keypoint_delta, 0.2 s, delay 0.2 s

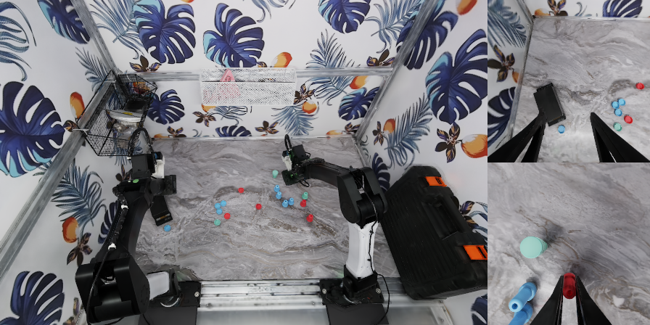R 194 847 591, -14 90 42, 95 0 32, 16. L -306 688 459, -5 80 60, 100 1 7, 66. Camera 881, -1 77 63, 100 2 0

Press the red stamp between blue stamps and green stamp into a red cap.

R502455497503501497489501494 L503503499505502492514504500
